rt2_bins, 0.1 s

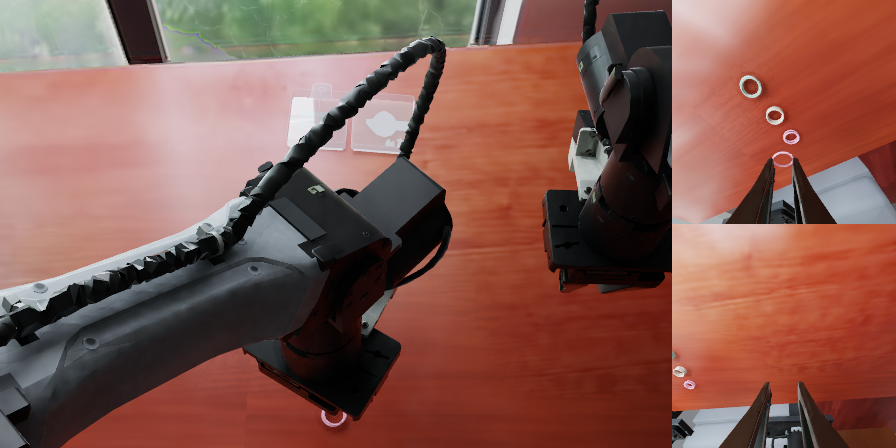R 297 -204 89, 1 0 -100, -3 -100 0, 29. L 219 11 54, -1 -1 -100, -53 -85 1, 19. Camera -1 0 696, 50 0 -87, 0 -100 0

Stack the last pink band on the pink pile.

0 127 129 125 128 129 128 178 127 127 126 129 129 128 210
